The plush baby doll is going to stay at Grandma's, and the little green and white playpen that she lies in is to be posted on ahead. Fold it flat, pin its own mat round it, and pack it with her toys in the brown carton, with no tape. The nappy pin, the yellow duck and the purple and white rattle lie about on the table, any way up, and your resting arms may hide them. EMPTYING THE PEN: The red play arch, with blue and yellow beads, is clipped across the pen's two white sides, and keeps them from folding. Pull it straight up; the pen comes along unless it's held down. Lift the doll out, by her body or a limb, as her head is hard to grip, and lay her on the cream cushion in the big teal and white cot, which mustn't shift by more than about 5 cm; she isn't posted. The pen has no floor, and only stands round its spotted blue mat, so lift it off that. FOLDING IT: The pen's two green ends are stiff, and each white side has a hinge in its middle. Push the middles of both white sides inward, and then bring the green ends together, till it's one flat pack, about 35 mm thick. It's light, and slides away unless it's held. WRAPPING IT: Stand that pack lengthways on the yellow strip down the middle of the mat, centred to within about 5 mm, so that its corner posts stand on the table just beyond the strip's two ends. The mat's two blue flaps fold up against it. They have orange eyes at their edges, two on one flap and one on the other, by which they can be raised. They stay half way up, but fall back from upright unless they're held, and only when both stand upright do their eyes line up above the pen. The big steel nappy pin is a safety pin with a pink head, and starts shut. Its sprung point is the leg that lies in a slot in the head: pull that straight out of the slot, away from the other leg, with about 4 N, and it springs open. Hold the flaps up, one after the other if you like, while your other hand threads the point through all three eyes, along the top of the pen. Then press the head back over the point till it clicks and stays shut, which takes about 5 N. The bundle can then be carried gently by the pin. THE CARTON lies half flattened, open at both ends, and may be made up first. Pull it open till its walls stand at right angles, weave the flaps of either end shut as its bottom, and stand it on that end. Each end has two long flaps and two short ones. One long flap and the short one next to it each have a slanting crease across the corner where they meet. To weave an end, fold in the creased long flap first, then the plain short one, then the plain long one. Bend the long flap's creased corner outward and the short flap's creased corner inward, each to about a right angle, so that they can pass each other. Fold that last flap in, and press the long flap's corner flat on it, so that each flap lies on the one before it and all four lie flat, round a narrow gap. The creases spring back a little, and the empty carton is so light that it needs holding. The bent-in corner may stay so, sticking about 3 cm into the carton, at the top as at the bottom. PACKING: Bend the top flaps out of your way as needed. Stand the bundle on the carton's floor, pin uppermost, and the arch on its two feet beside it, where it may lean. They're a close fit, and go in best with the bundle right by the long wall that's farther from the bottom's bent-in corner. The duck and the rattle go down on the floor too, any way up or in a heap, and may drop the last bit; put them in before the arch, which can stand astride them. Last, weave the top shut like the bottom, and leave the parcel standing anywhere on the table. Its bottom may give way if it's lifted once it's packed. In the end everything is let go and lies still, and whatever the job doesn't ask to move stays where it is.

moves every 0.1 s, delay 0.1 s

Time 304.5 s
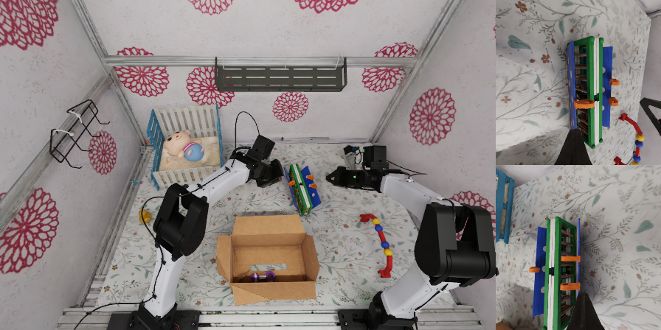C550 R577672382452569554586549514000 L532671380557576532578438506000

R507498507502502498500
R507498506502502498500
R501498498506501495540 L485502493499502503500
R495499490509500492540 L471504488498503506500
R490500482513500489540 L460505484498505508500
R492497490512500490540 L470500489499504506500
R493496493514500490540 L471501488499505506500
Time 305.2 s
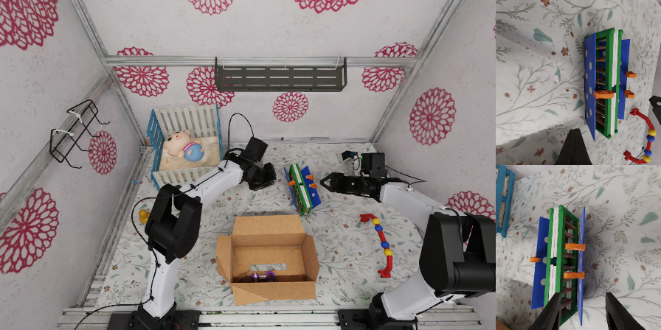C550 R574673375454569556588545518055 L523673376553580529582443506000

R495497495515501489527 L470505485499506507500
R491500486515501488511 L463510480497507509500
R494497493513501490500 L470506486498505507500
R495495496515502490500 L470504487498505507500
R496497496516503489500 L469506484498506508500
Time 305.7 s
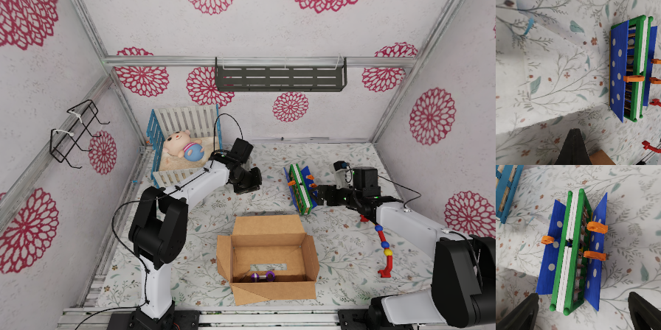C550 R568673368457565562590534527091 L511675371548584525587450502000

R492502488516502488500 L462509480497507509500
R495498494513502490500 L470507485497505507500
R498498500514503491500 L469506485498505508500
R498502501515503491500 L467507484498506509500
R495510495515502490500 L460510480497507510500
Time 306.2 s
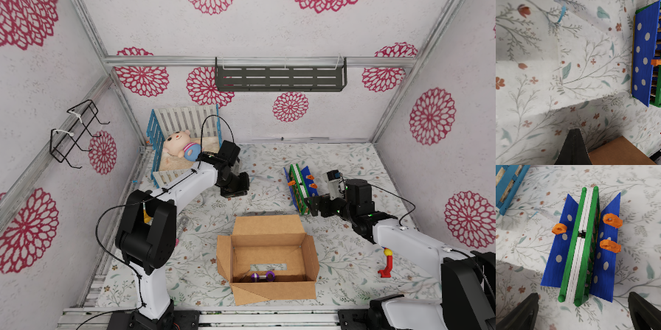C550 R563675361461561569592521533091 L499676366542589519591458498000

R498505498512503492500 L467507486498505509500
R499502504514504493500 L466507486497505509500
R499502507515504493500 L465508483497506510500
R496511502515503492500 L458510480496506511500
R499511503511503493500 L466509484497505509500
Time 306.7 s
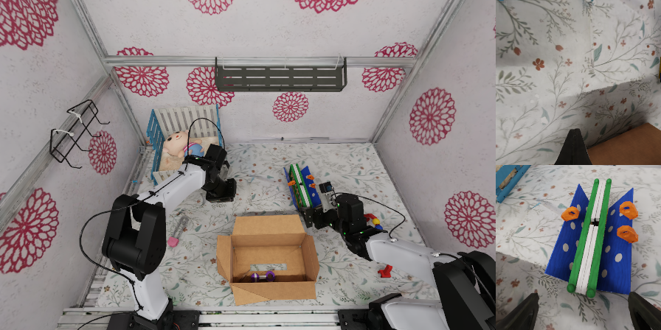C550 R558681356463556574592510538091 L485679360535593515594466494000

R503510507509504495500 L467508484497505509500
R505506510509505497500 L465509483497506510500
R504510509508505498500 L458510479496506511500
R504510506505504498500 L466507484497505509500
R504509507505504498500 L466507484497506510500
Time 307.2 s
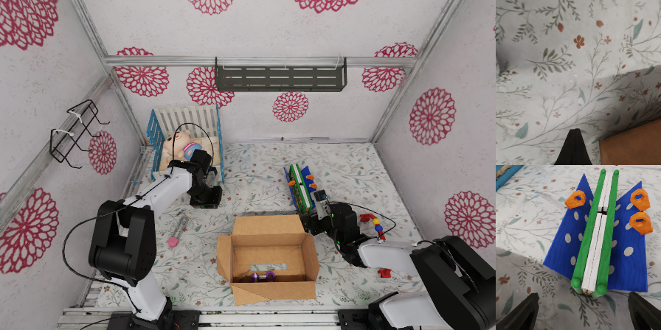C550 R557687355465554577592503539091 L471681354526596510596475490000

R504507508505504499500 L465508483496507510500
R505513507504504499500 L458510479495507511500
R506512505503504498500 L466508483496505509500
R505510506504504499500 L466508482496505510500
R505507507504504499500 L465507481496506510500
